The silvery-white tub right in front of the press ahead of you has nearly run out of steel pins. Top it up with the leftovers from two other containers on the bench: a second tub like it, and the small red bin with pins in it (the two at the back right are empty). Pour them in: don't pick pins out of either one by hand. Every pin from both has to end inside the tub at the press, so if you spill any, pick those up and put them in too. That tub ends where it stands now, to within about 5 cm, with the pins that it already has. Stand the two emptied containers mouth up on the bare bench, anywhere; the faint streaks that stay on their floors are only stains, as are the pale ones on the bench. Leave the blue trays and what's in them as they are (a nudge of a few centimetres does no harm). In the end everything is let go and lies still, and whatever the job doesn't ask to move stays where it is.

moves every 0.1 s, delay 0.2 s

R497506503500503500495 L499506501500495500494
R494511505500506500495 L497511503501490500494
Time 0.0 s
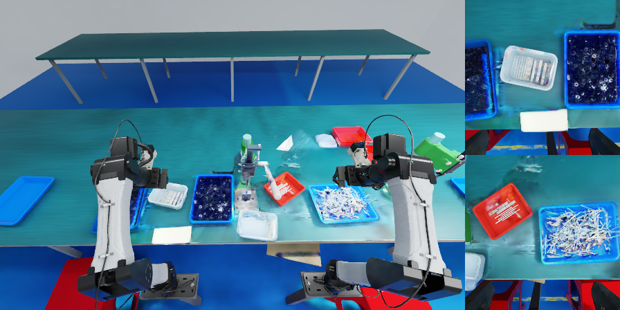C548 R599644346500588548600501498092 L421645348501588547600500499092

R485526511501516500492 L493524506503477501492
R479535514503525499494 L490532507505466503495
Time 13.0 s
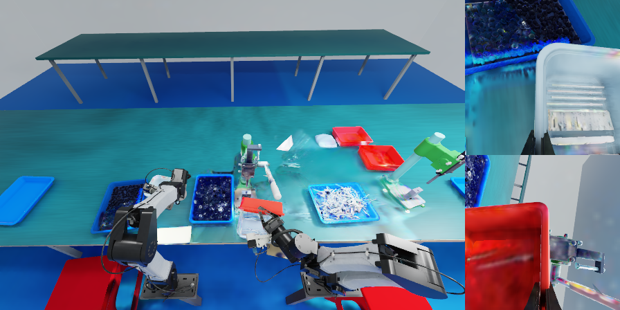C548 R518666329445491583483404478006 L407698359433569527522484596006

R498501498
hold
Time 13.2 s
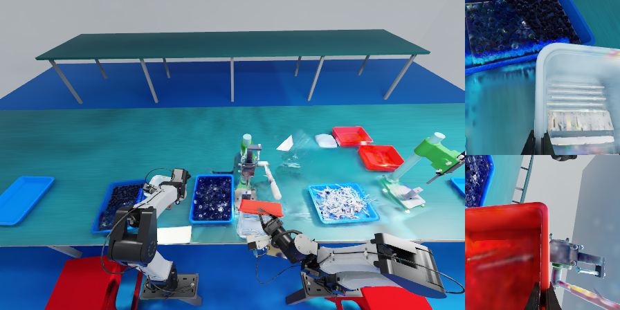C548 R517667328443491582482404477006 L407698359433569527522484596006

hold
hold
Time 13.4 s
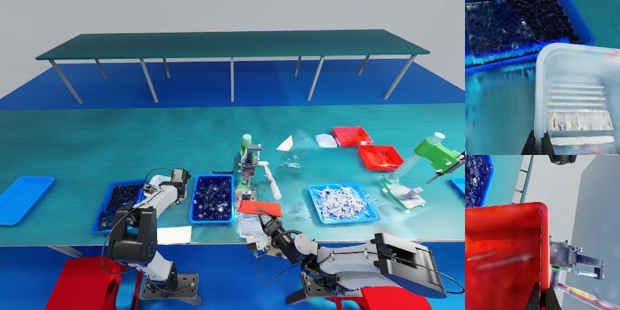C548 R517667328442491581482404477006 L407698359433569527522484596006

hold
hold
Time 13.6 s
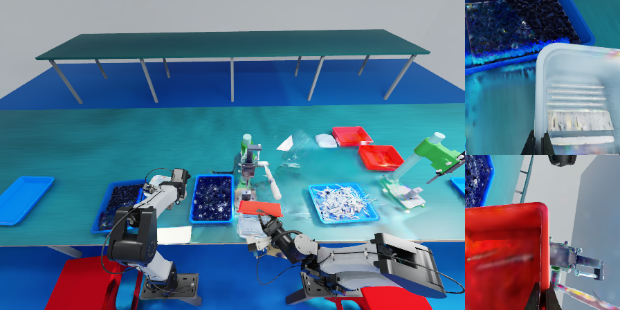C548 R517667327441491580482404477006 L407698359433569527522484596006

hold
hold
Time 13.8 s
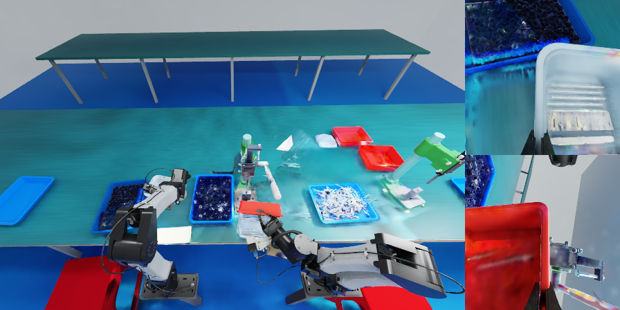C548 R517667327441492580482404477006 L407698359433569527522484596006

hold
hold
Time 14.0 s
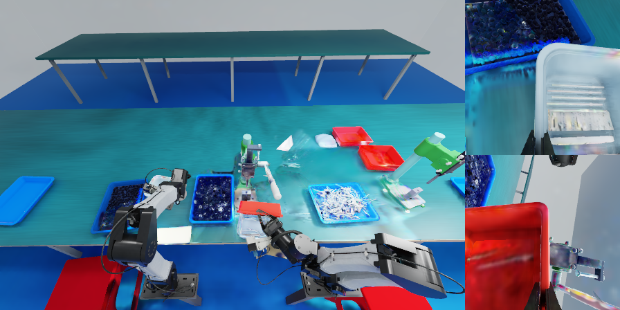C548 R517667327441492580482404477006 L407698359433569527522484596006

hold
hold
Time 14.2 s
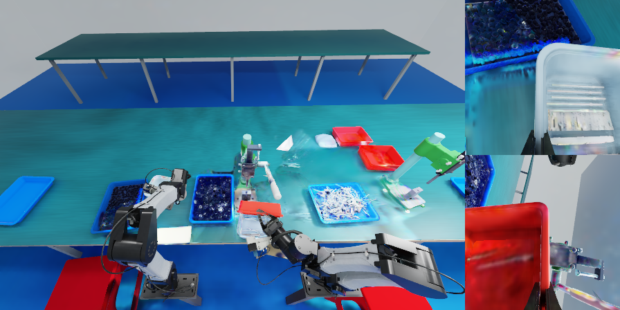C548 R517667327441492580483404477006 L407698359433569527522484596006

R503498504500501499495 L503495499500504500494
R506497508500502498495 L505489498500508501494
R514490520498503498495 L513476496500519504494
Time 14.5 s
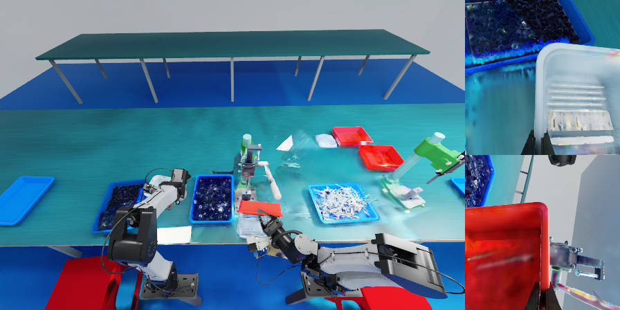C548 R517667327441492581482404478006 L407698358433569527522484596006

R520485530496504497495 L521466495500528506494
R524478538492504498495 L534463493498539509494
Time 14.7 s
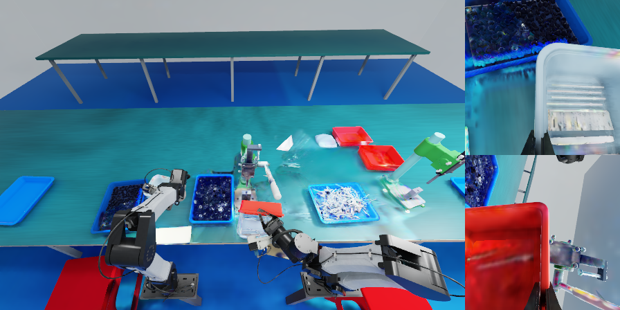C548 R519669329443496582478405480006 L407695358433568530526483595006

R524472542489503499495 L542465493496546512494
R527479545482502499495 L549473492494550515494
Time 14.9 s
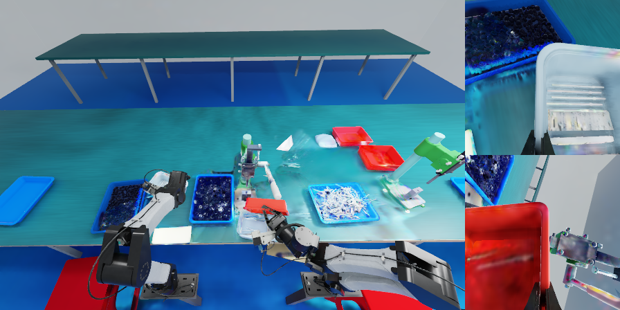C548 R524670335446504584471405486006 L410689357436565542540481590006

R524480544477499502495 L553479492493552517494
R520482545469498507495 L556484493493552519494
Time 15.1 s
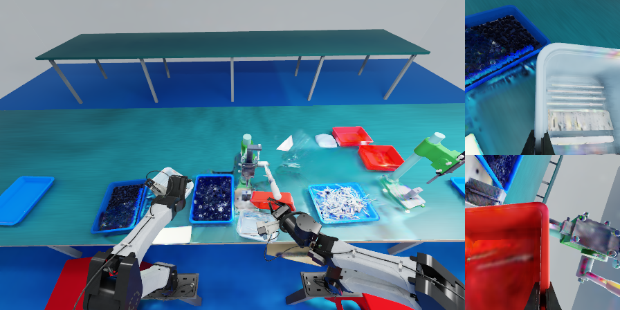C548 R531670343453516587465406498007 L417681355444560558561482578006

R517488547464497509495 L559487494494552520494
R513499547459497513495 L562489494496552520494
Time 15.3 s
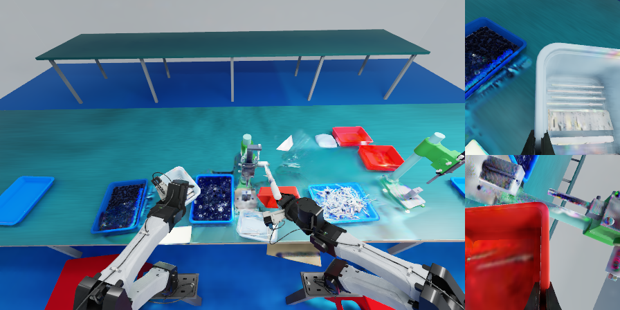C548 R539671351458533585462409517007 L425677353456556570580488559006

R510504546458498516495 L564491493497553521494
R507509543458499519495 L567492492498553521494
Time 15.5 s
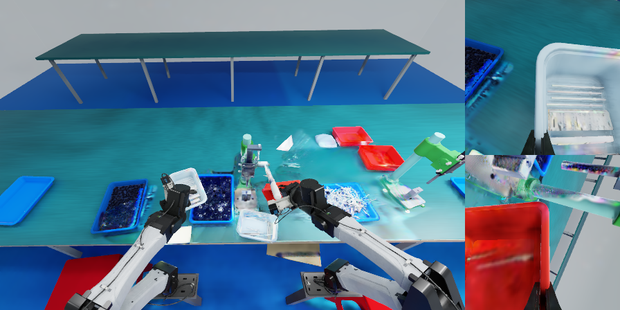C548 R545673359461553575464416541006 L433673352470553579593497537006

R505512543459500521495 L570493491500553522494
R504517541459502522495 L573495491501553522494
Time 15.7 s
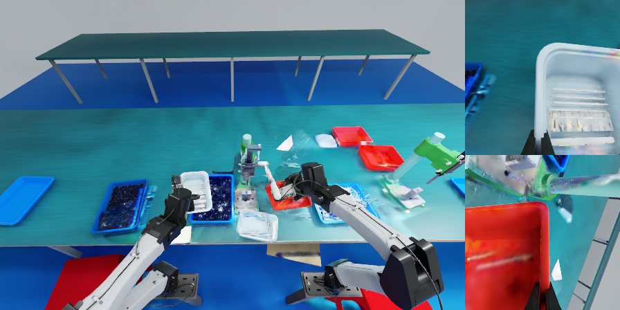C548 R550677366460570559470429564006 L442671350486550585599507513006

R503522540459504523495 L573495490503553522494
R502530537460506524495 L575496489504553523494
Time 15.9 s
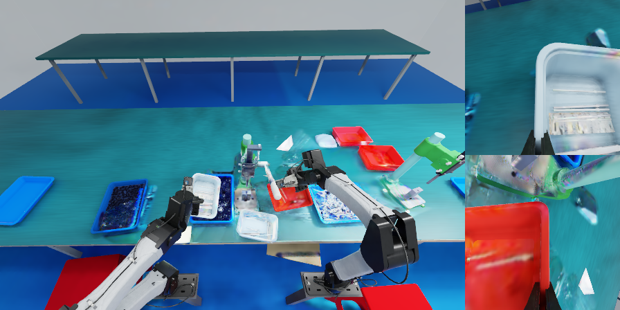C548 R554682372456581540478447582006 L452669349503549587598517488006

R502537536461508524495 L578495490506553523494
R501546532464509523495 L583492493508554522494
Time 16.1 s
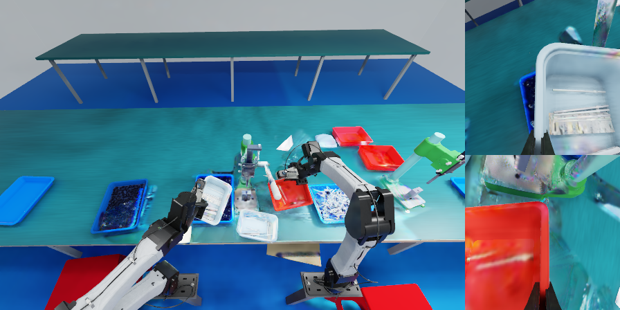C548 R556688377450584520486470594006 L461669347518548586589528465006

R499552529467510522495 L586484495512554520494
R496545520479508517495 L589479498516554518494
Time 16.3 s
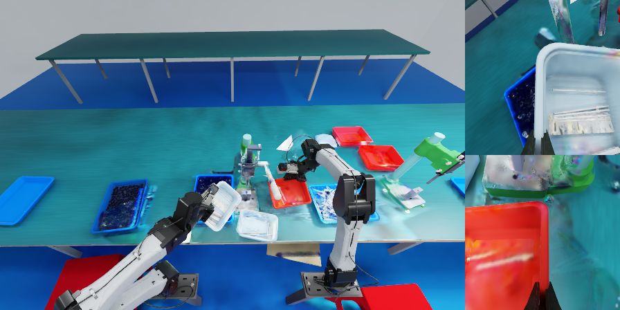C548 R558696382443582502493493599006 L471671346532552579573540445006

R494536514490505512495 L590481497517553518494
R493519509498503508495 L589487498521552518494
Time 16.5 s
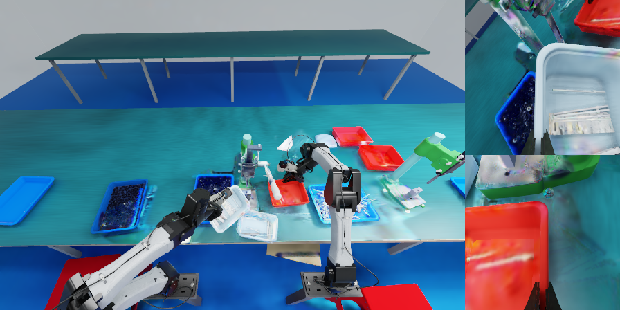C548 R559706385436576490498512599006 L483671346545552572553549431006

R494510509502502507495 L589490498524552517494
R495507506501502506495 L580495496528547515494
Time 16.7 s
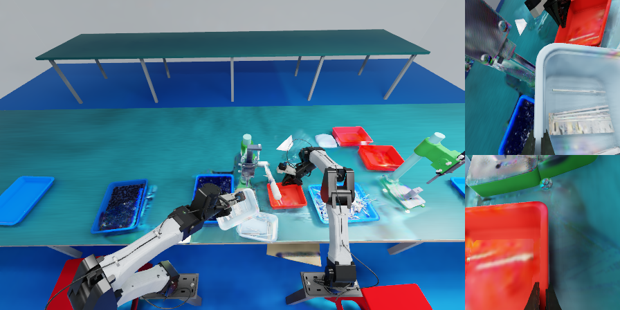C548 R559712385433573486499518598006 L496670347556553563529559425006

R496507501498501505495 L572499495530543512494
R497506499497501505515 L550500490532532506494
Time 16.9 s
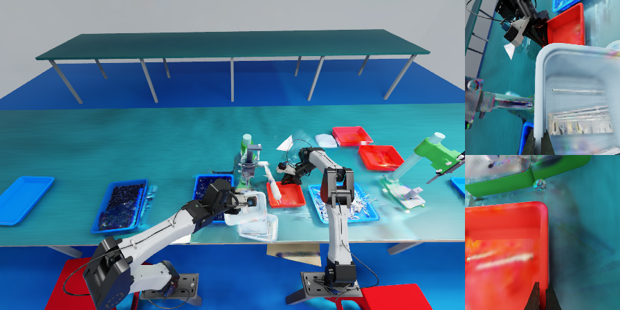C548 R559713387432573489500515599006 L508671348565552555506569428006

R497505500497501504515 L532499488532523502494
R498503501498501504526 L516500483530515500494
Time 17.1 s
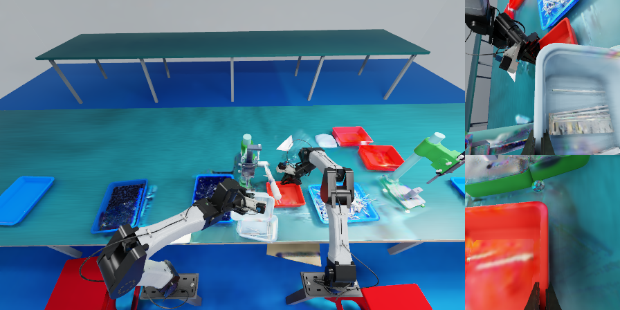C548 R558713388432572489500514599008 L517672348572548551490579440006

R499502501498501504515 L506512480526511502494
R503493503498501504516 L502509479525508502494
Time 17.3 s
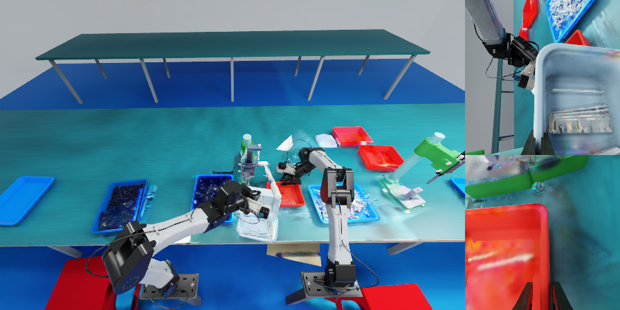C548 R558713388431572489500514599024 L522669347578535551488590458006

R506485505498501503510 L501503480525507501494
R510476510501501503521 L500501478524506500494
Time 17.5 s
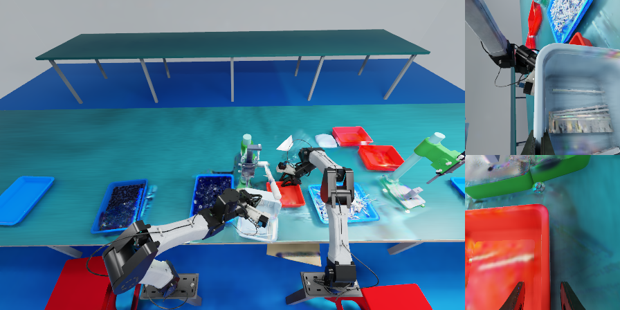C548 R558712387431571488500516599037 L523671344581527552487595471006

R512472512501500503517 L500500477524505500494
R513473510500507497527 L500502476522505500494
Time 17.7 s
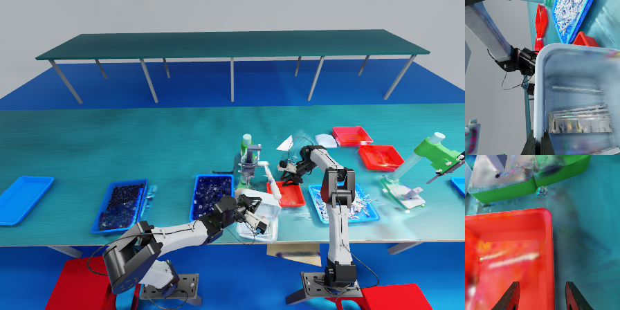C548 R559708387431571488501517598048 L522671341582519553488598484006

R513476510500514491519 L500506477521505501494
R512477505497517488521 L501511479519504502494
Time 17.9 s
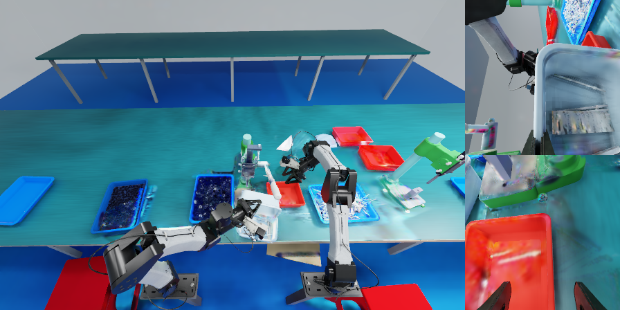C548 R561702388431571488502518598066 L521669338584508554492600497006

R511471502496517488513 L503521480516504505494
R508477502498513491506 L504526485511504507494
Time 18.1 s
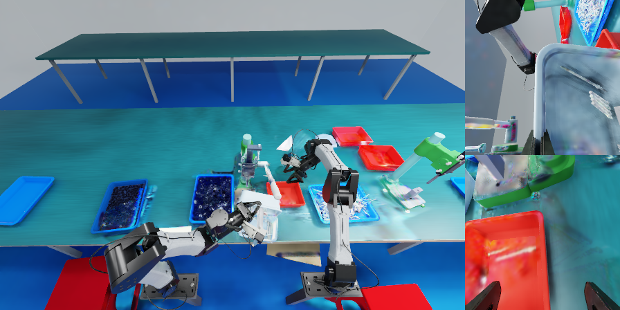C548 R563700390433574492509518598083 L520666334584497554497599511006

R506488501498509494500 L504527489507503508494
R504496501498505496500 L505524492503503507494
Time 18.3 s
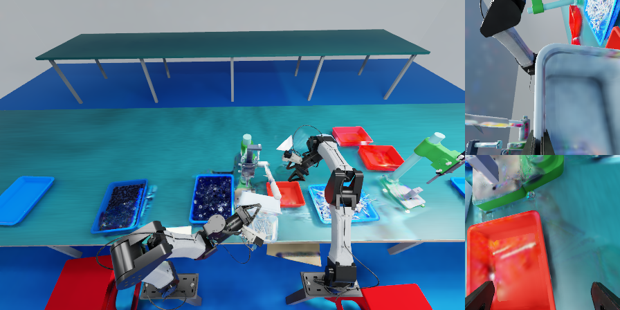C548 R565695390437578497518518597092 L520665332585490552499598521006

R502499500499503498500 L505521493501503507494
R500498500 L505520495499503506494
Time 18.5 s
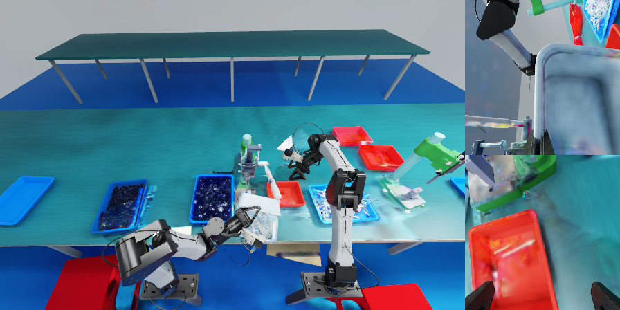C548 R566693390440580499523519595092 L520666331585488552498597526006

R500497500 L505519495498503506494
R500495501 L506518495498504505494
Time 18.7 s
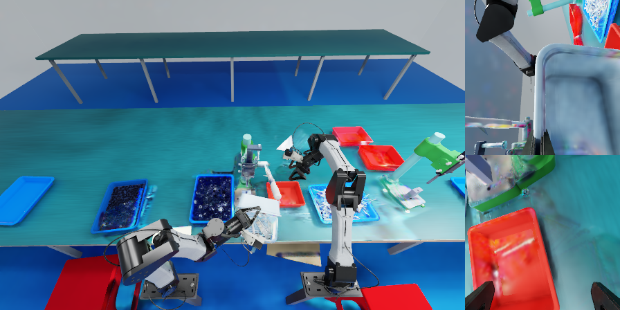C548 R567694390441581498525520595092 L520667330585488552497596527006

R499495501 L506518495498504505494
R499495501 L505516495498503505494
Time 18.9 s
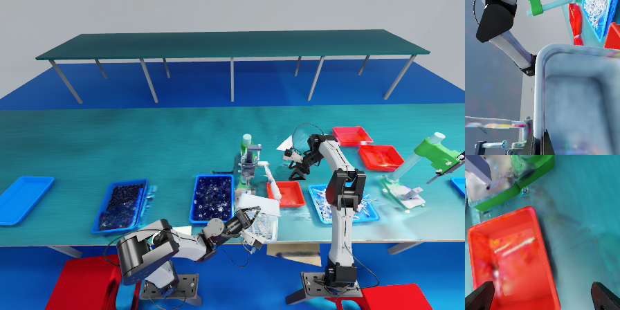C548 R567694390441581498525521595092 L520667330585489552496596527006

R499495501 L504509496499503503494
R499498500 L503504497
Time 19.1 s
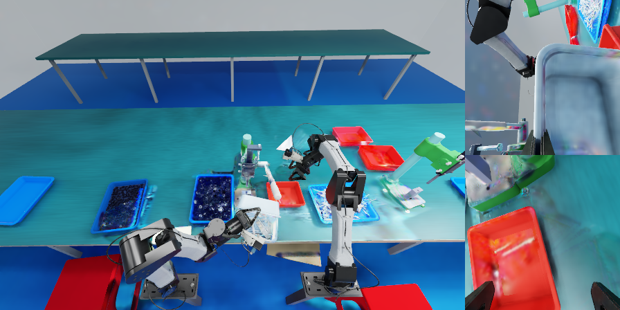C548 R567693390441581499525520595092 L520670330585491552494596526006

L502503498
L501502499
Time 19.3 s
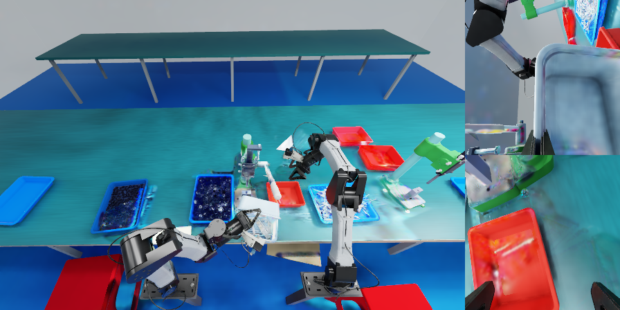C548 R567692390441581500525519595092 L520671330585492551493596526006

hold
hold
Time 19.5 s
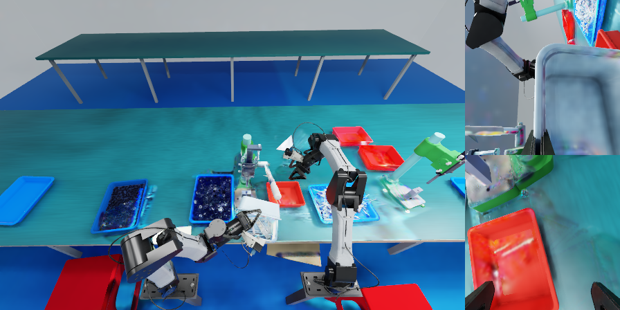C548 R567692390441581500525519595092 L521671329586493550493596526006

hold
hold
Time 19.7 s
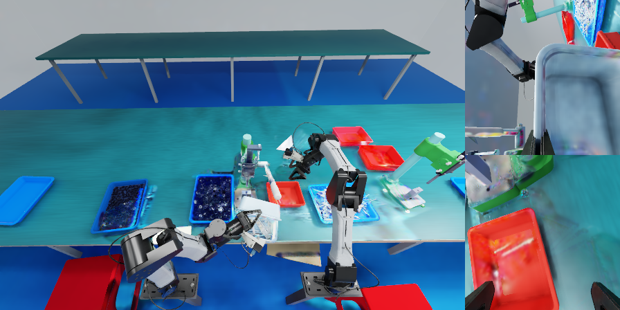C548 R567692390441581500525519595092 L521671329586493550493596526006

hold
L493498503497498498494
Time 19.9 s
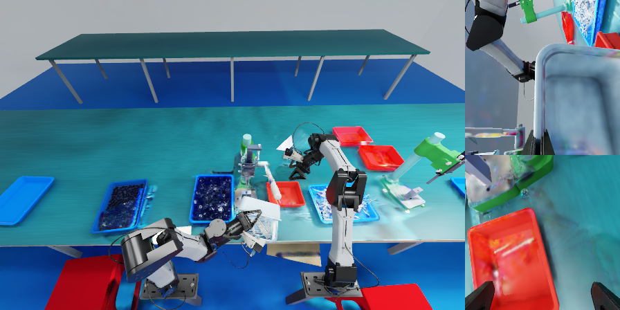C548 R567693390441581500525519595092 L521671329587493550493596526006

L486496505495497497494
L466488511487494491494
L449475517482491485494
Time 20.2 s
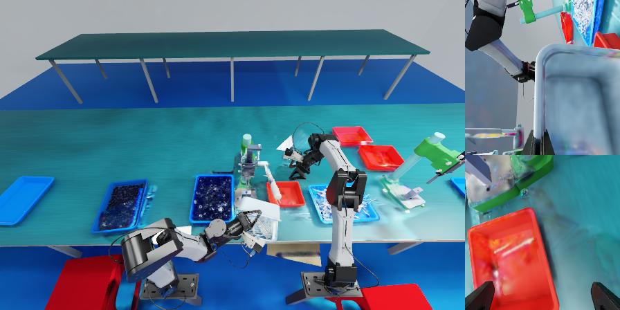C548 R567693390441581500525519595092 L520673329587495550492597524006

L433468522476487476494
L425469524472485471494
